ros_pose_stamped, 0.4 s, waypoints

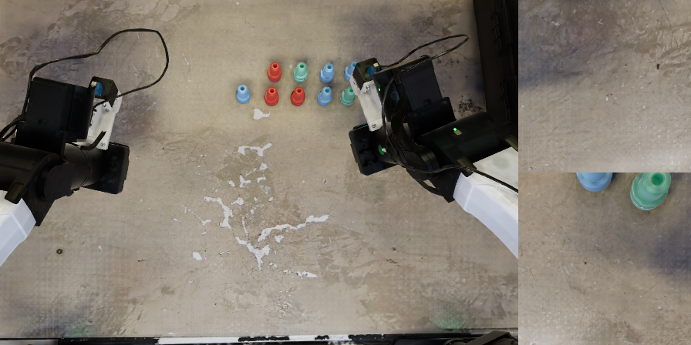R 343 -167 96, 31 12 -94, 32 -95 -1, 28. L 319 230 99, 29 -7 -95, -24 -97 0, 37. Camera 155 11 752, 21 -1 -98, -2 -100 1
right_pose: {position: {x: 0.3430, y: -0.1668, z: 0.0958}, orientation: {x: -0.973, y: -0.161, z: -0.164, w: 0.033}}
right_gripper: {position: 0.0277}
left_pose: {position: {x: 0.3187, y: 0.2300, z: 0.0991}, orientation: {x: 0.982, y: -0.118, z: 0.150, w: 0.016}}
left_gripper: {position: 0.0365}

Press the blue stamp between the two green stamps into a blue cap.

right_pose: {position: {x: 0.3230, y: -0.2015, z: 0.1073}, orientation: {x: -0.979, y: -0.134, z: -0.151, w: 0.024}}
right_gripper: {position: 0.0282}
left_pose: {position: {x: 0.3188, y: 0.2298, z: 0.0990}, orientation: {x: 0.982, y: -0.118, z: 0.150, w: 0.015}}
left_gripper: {position: 0.0372}
